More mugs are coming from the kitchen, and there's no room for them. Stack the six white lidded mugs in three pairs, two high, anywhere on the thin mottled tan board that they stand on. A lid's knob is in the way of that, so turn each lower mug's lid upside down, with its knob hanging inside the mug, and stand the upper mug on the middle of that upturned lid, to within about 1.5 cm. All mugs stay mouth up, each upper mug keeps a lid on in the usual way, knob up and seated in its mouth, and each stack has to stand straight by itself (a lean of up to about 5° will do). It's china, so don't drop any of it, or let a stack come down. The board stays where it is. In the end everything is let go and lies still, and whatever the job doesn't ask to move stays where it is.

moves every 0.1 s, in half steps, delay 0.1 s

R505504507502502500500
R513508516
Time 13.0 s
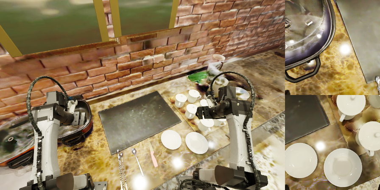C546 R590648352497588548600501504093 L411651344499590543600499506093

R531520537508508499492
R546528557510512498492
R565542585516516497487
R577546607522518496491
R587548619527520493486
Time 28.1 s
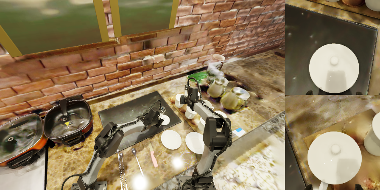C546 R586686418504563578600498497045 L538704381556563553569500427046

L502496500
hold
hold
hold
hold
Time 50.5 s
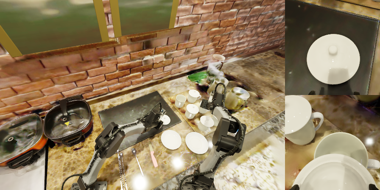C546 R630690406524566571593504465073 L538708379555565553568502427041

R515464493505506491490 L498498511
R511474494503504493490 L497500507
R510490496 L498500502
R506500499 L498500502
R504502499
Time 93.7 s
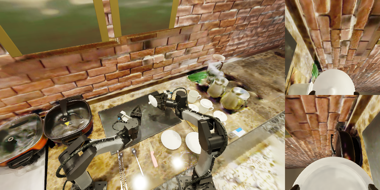C546 R522665397409512538512599497072 L493664376515503599502400502040

R620508549514524453490 L446494483502494500500
R630518551512526449490 L464494490502494500500
R638522552511528445490 L470496493500492500500
R651532556511530441490 L475494494502492500500
R662544560508530436490 L475494494502492500500
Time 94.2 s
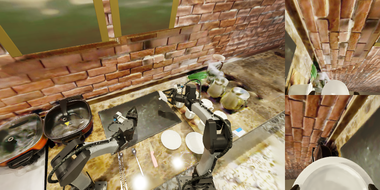C546 R542662406418529550536593505072 L489663374516502599501400502040

R671558565503532433490 L475494494502492500500
R675570564501532431490 L475494494500492500500
R676572558499532431490 L475494496500492500500
R677566554501532431490 L481496497500494500500
R681558555502532429490 L486504498498494502500
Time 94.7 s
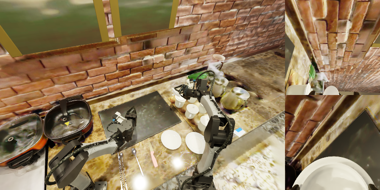C546 R569665418441548565566575504072 L487662373515501599500400501040

R683552555502532429490 L494510501
R686548556502532429490 L496508501
R689548554503532431490 L500506500
R680556547502534429490 L502506500
R671560540502534429490 L502504500
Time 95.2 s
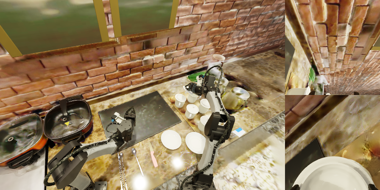C546 R597670430472559576589546497072 L486662373512501599501400501040

R634566528503534431490 L502504500
R608560525507532434490
R582554515509530442490
R560544508508526450490
R552512508512522460490
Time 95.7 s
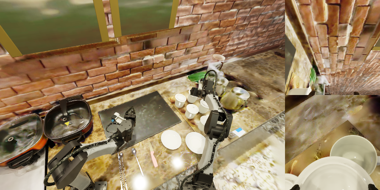C546 R612685433502564577598515485072 L485662373512502599501400501040

R552486508514520465490
R554470505514518473490
R553466501513516480490
R546468498510514484490
R544472495508514487490
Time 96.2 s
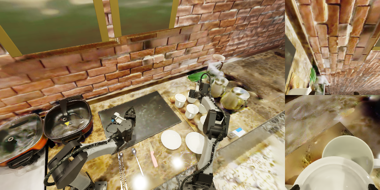C546 R613689435511561578598505483072 L485662373512502599501400501040

R541474493506514487490
R537476494504512489490
R528474495505508493490
R520480497503506495490
R514488498
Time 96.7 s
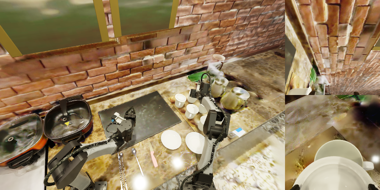C546 R616686435517559579598500479072 L485662373512502599501400501040

R506498499
R500504500
R496504501
R496504501
R496506501
R496504501
R496504501
R496504501
R496504501
R498504500
hold
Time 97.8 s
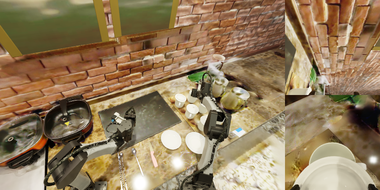C546 R618685434519558579597499477072 L485662373512502599501400501040

hold
hold
R502502512
R506504521
R510514547
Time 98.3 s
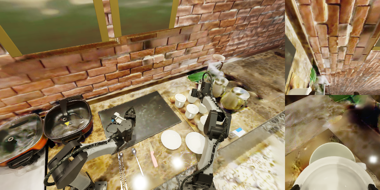C546 R618683435519557580597499477072 L485662373512502599501400501040

R513538565
R512578563490500504490
R510606549487500504490
R506612523485500505490
R504600512488500504490
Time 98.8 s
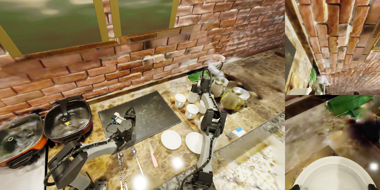C546 R621684447520554582597499477072 L485662373512502599501400501040

R501576506492500501490
R499562506
R499558506
R502562502
R502562500494500501490
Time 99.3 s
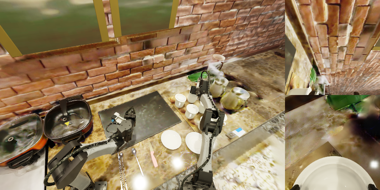C546 R621689448520555581597499477072 L485662373512502599501400501040

R500562500492500503490
R500558500492500503490
R500554500494500501490
R500550500494500501490
R500534500
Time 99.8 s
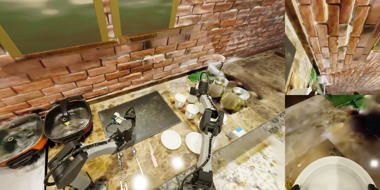C546 R621694448519557580597499477072 L485662373512502599501400502040

R500512502
hold
hold
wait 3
R500502498498500500518
R500502498498500500518
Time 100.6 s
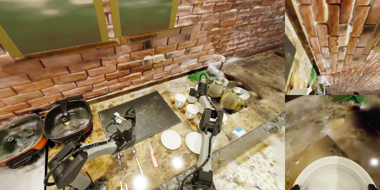C546 R621696448519557580597499477073 L485662373512502599501400502040

R500502498498500500513
hold
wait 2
R499490496
R499478496
R499448484
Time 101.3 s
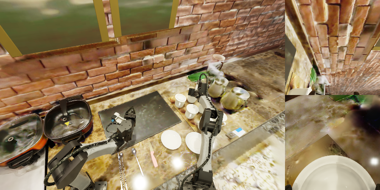C546 R621697448519558579597499477088 L485662373512502599501400502040

R497418472
R499396431500496500476
R501362396504492499476
R503360362506488499474
R510370352510486496487
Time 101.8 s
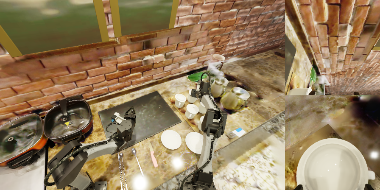C546 R620690437517563576598500479062 L485662373512502599501400502040

R509412346508484497490
R501448348506482497500
R495472349506480497500
R491476349508480497500
R492470353509480494500
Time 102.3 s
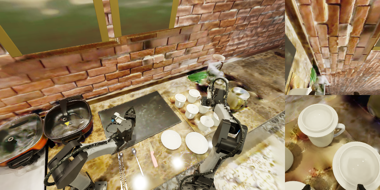C546 R623681405512565575599501484049 L485662373512502599501400502040

R492466353511478494500
R492470353509478494500
R487482348507476495500
R482494345504474497500
R476506342500474500500
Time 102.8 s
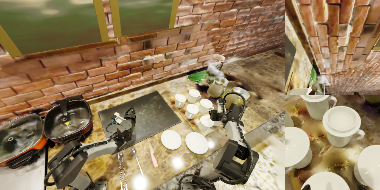C546 R627678374508562578600499490049 L485662373512502599501400502040

R469536365498474500500
R463566389498472502500
R459586434499474504500
R462588468501478504500
R470558493504484499500
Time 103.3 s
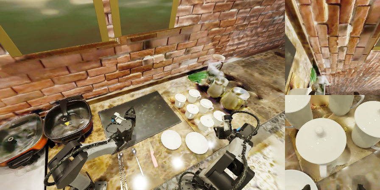C546 R627688351502565576600500498049 L485662373512502599501400502040

R482536503508488497500
R488510504507492495500
R488500504508492497500
R488498500506494499500
R486500498504494501500
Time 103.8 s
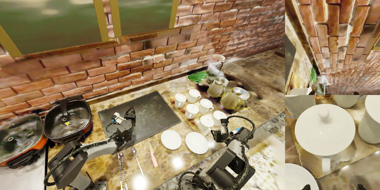C546 R626694351500564577600498502049 L485662373512502599501400502040

R483502497504496501500
R483502497505496503500
R485502496
R492496499
R496492501
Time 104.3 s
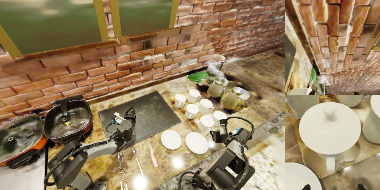C546 R624695350497563577600500504049 L485662373512502599501400502040

R498494500
hold
hold
hold
hold
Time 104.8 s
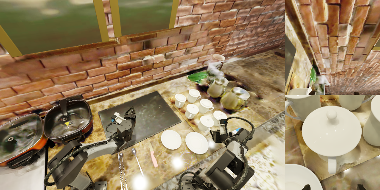C546 R624694351497562578600499504049 L485662373512502599501400501040

hold
R500508502
R499514504
R500530510
R499542518
R498554527496500503500
R501556530
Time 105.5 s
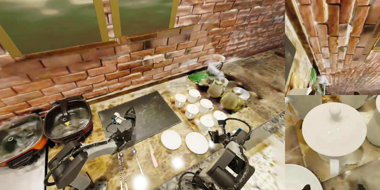C546 R622698352496562579600499506049 L485662373512502599501400501040

R508548533
R510540535500506498500
R514534534500506498500
R514530534500506498500
R512526526500506498500
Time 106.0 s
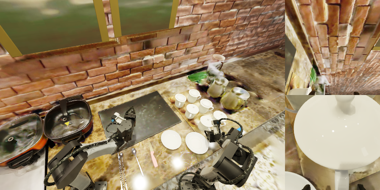C546 R621707357494562578600501507049 L485662373512502599501400501040

R510520523500506498500
R511514514498506498500
R508512509498506498500
R507510503496506499500
R507510503496506501500
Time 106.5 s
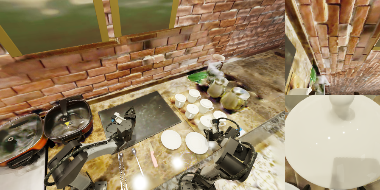C546 R622709360495561579600500506049 L485662373512502599501400501040

R504512501496504501500
R504512501496504501500
R504510501
R502508500
hold
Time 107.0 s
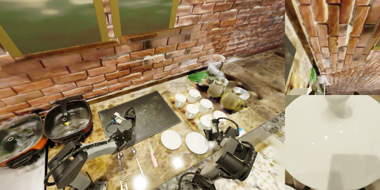C546 R623710361496563578600500505049 L485662373512502599501400501040

hold
hold
hold
R500500500500500500460
R500500500500500500460
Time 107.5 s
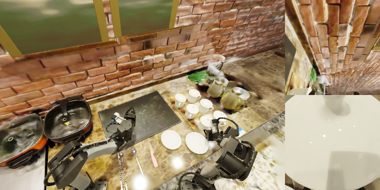C546 R623711361497563578600500504040 L485662373512502599501400501040

R500500500500500500470
R500500500500500500489
R500498500500500500490
R500500500500500500490
R500492500
R500484500
R500464498
R499446496
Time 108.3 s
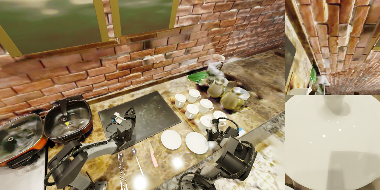C546 R623710361497563578600500504011 L485662373512502599501400501040

R501410492
R503378495
R509338507511504494490
R511314514517506491490
R511318514517510491490
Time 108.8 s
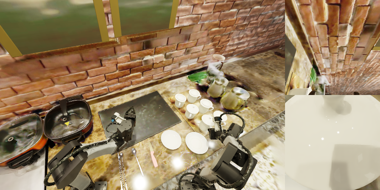C546 R622699358497568573600503501011 L485662373512502599501400501040

R504334512513510496490
R498362511512508498490
R497380509510508498490
R499400506512506496490
R501408506515504491490
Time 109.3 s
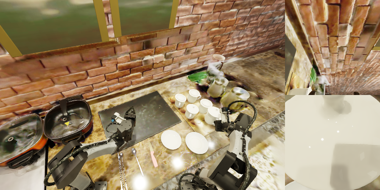C546 R623679359502568573600504494011 L485662373512502599501400501040

R502418510516502489490
R502424512520498488490
R505424515522498486490
R507422517524496486490
R507422517524496486490
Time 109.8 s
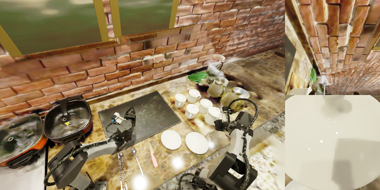C546 R622678357502571570599506491011 L485662373512502599501400501040

R507420519524496484490
R507426517524496486490
R504446513518496489490
R502474512512496496490
R501496508
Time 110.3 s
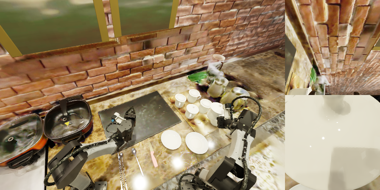C546 R623668359505564577600500493011 L485662373512502599501400501040

R503504506
R503506504
R503506504
R502508502
R502506502
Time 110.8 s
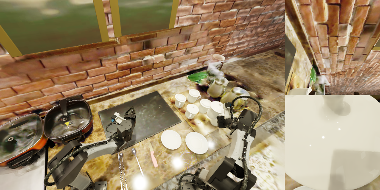C546 R623667360505563578600501494011 L485662373512502599501400501040

R502506500
hold
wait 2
R498502511
R498502523500502500490
R499502553500506498490
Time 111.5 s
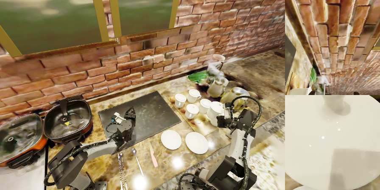C546 R623668360504563578600501494011 L485662373512502599501400501040

R497500580500508498490
R499494604502512498490
R507490616504518497490
R514486621503522495490
R516486623503524495490
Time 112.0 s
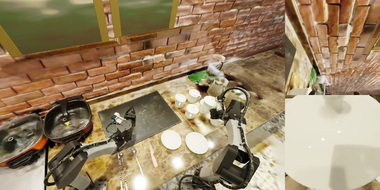C546 R619670378501565576600503496011 L485662373512502599501400501040

R516484621505524495490
R516484619505524495490
R514486619505524495490
R514486621505524493490
R512486620505524493490
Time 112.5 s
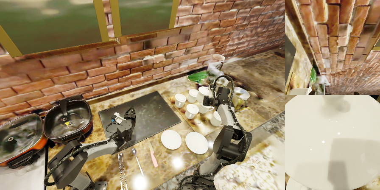C546 R617671404506565576599503490011 L485662373512502599501400501040

R512488618503524493490
R512494611501524496490
R511502604497524496490
R512528569495522497490
R512550536493520497490
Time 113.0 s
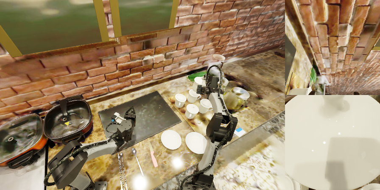C546 R616670430511561579599502485011 L485662373512502599501400501040

R515554504491518497490
R520542497495516497490
R520526497499514494490
R518514499501512494490
R518502501503512493490
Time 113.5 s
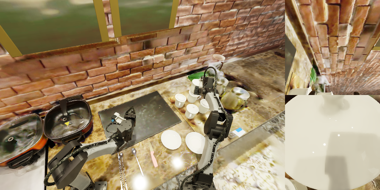C546 R616678433512565575598503482011 L485662373512502599501400501040

R518496501503512493490
R518498501503512493490
R518500499501512494490
R516502499501510494490
R510502498499508496490
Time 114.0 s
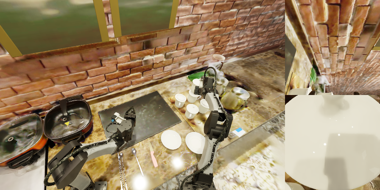C546 R617678433515564576598502480011 L485662373512502599501400501040

R506500497
R500498500
hold
R496498501
R496498501
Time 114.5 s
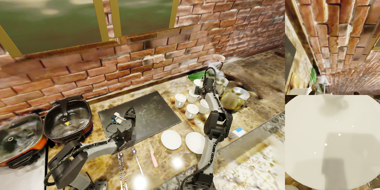C546 R618678433518564575597500476011 L485662373512502599501400501040

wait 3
R498508500
R500520500
R498526500
R498528498
R500518500
